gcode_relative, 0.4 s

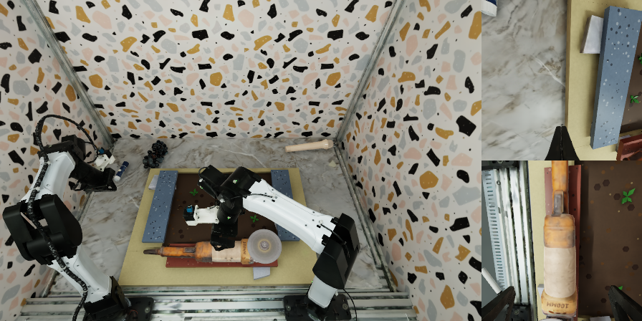R 170 -7 206, -11 28 -95, 99 -3 -12, 93. L 362 383 159, 19 -24 -95, 0 -97 25, 0. Camera -125 -61 897, 64 -2 -77, -2 -100 1

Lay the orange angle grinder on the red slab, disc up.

T1 G91 G1 X-0.1 Y-0.2 Z-1.4 A0.1 B-0.1 C0.0 S94.2
T2 G91 G1 X0.0 Y0.0 Z0.0 A0.0 B0.0 C0.0 S0.2
